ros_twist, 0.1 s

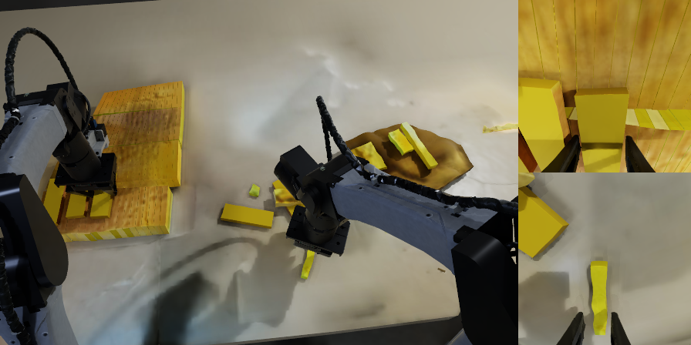R 264 -111 34, -1 0 -100, -45 -89 0, 26. L 425 297 55, -1 1 -100, -4 -100 -1, 44. Camera 23 22 707, 53 -6 -84, -12 -99 0

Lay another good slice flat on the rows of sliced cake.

right_twist: {linear: {x: -0.008, y: 0.000, z: -0.019}, angular: {x: 0.00, y: 0.00, z: 0.00}}
right_gripper: {position: 0.027}
left_twist: {linear: {x: 0.000, y: -0.004, z: 0.000}, angular: {x: -0.03, y: 0.00, z: 0.00}}
left_gripper: {position: 0.045}
